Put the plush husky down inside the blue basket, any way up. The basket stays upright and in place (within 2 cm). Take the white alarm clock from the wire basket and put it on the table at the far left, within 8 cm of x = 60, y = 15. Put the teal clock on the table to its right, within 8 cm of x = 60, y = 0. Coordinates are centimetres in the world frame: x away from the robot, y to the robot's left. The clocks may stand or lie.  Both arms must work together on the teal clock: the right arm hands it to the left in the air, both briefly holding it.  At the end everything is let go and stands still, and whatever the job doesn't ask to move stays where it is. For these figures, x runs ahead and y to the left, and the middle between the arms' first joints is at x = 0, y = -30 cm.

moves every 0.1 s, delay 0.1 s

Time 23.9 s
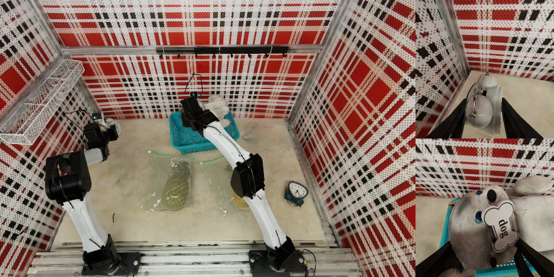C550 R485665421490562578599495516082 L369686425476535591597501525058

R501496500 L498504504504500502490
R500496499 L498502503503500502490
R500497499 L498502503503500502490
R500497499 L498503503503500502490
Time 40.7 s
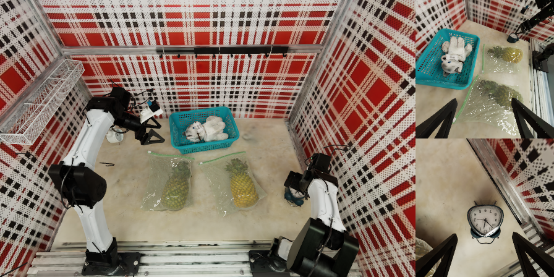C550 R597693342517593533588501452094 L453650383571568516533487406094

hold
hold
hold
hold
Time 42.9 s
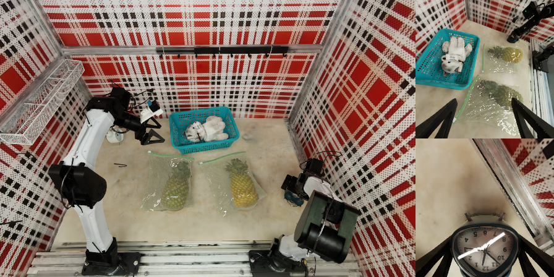C550 R600710346516594530587501451094 L453650383571568516533487406094

R504499505
R504500504
R503500503
R503500503
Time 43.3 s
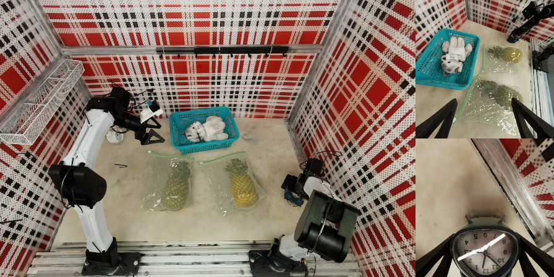C550 R601710347516594531587501451094 L453650383571568516533487406094

R502500502
hold
hold
hold
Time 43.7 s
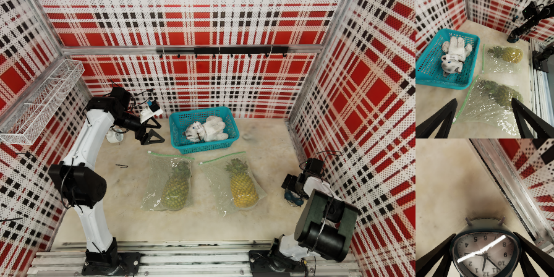C550 R601710348517593532587501451094 L453650383571568516533487406094

hold
R500500500499500500460
R500500500499500500460
R500500500499500500460
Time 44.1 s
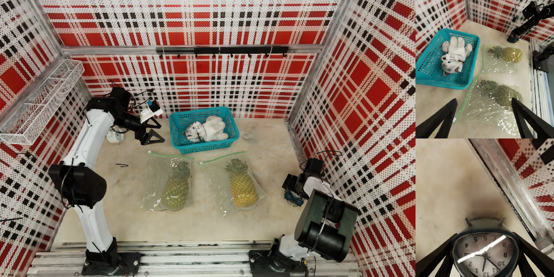C550 R601710348517593532587501451088 L453650383571568516533487406094

R500499500500500500460
R500499500500500500460
R500477495500499499490
R500455490501498499490
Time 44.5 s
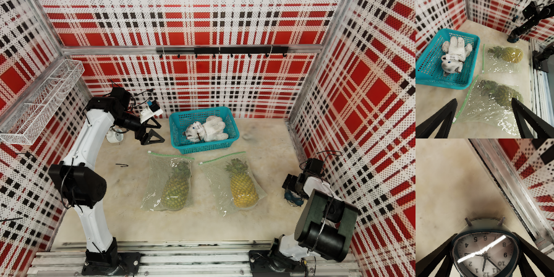C550 R601710348517593532587501451088 L453650383571568516533487406094

R500437485506492495490
R502425485512486490490
R498429484514481488490
R493437484513478488490
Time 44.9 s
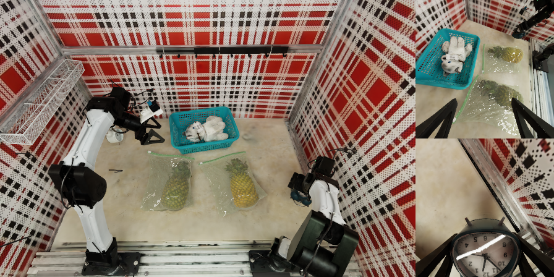C550 R602694342521590538589499454088 L453650383571568516533487406094

R479450495513476488490
R467457505514475487490
R458466514514476487490
R453476518513478488490
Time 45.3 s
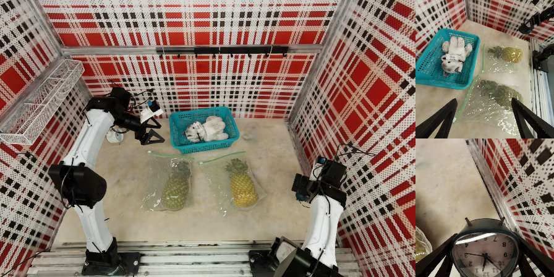C550 R599681338523583550594493467088 L453650383571568516533487406094

R461485516511483490490
R467484516512486489490
R470478518515489488490
R473475519516491489490
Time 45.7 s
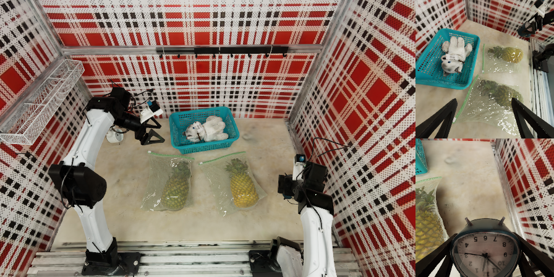C550 R582678341516578561599487492088 L453650383571568516533487406094

R472472521518491489490
R472472522519492489490
R474473520518492490490
R472472521519492491490
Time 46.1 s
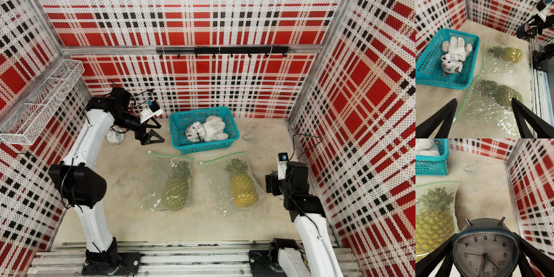C550 R570676345511571570597478507088 L453650383571568516533487406094

R472470522521493491490
R472471521520493492490
R470472522521492493490
R469472523521492493490
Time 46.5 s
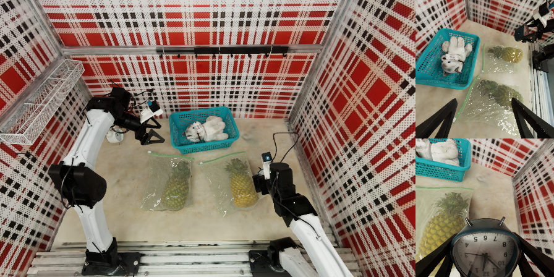C550 R559674349507564577593469517088 L453650383571568516533487406094

R470474522520492493490
R467473522521492493490
R466471523522491493490
R468470521522492494490
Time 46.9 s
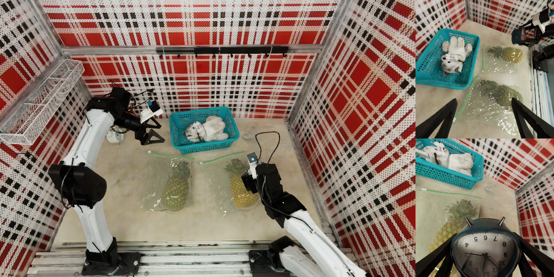C550 R547674353502556583588459526088 L453650383571568516533487406094

R466469522522491495490
R463468522523490495490
R465470520521490496490
R463470519521489496490
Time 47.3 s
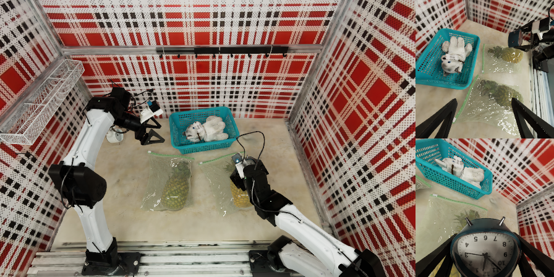C550 R537674357496549587581450531088 L453650383571568516533487406094

R461469518521488496490
R463470516520489497490
R460469516521488497490
R458466517522487498490
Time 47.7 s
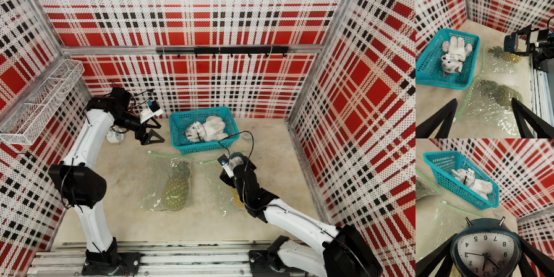C550 R525674362487541591570439537088 L453650383571568516533487406094

R460465516521488499490
R457462516521486499490
R453455517523485500490
R454452517523486501490
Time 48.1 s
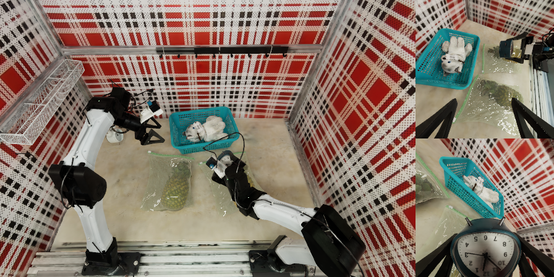C550 R516678365481537591560431540088 L453650383571568516533487406094

R450450517523484501490
R449450516523484501490
R453452515522485502490
R452454513522484501490
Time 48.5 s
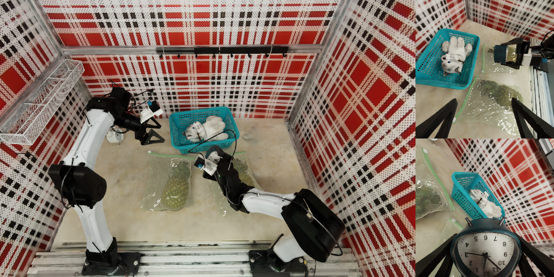C550 R502676370470529591548422541088 L453650383571568516533487406094

R450455513522483500490
R453455512521484501490
R451455511521483501490
R453455509521483501490
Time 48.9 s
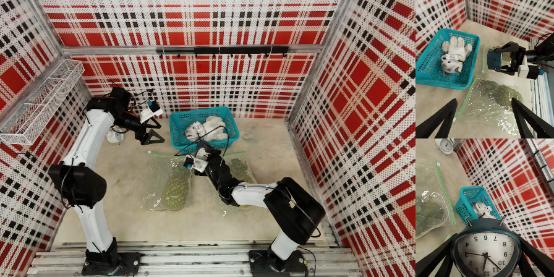C550 R490676375459524588537416540088 L453650383571568516533487406094

R454457509521484501490
R465459504518488502490
R470459502517489503490
R473459502516490504490
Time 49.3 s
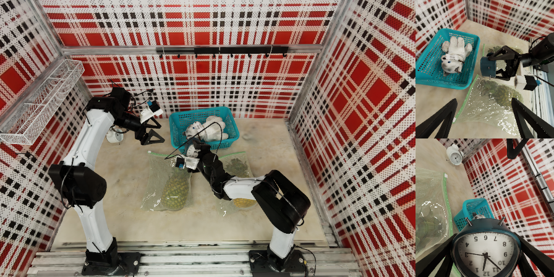C550 R480675378449520584527411538088 L453650383571568516533487406094

R472459503516491504490
R474461503515491505490
R478462501514492505490
R480462500513493505490
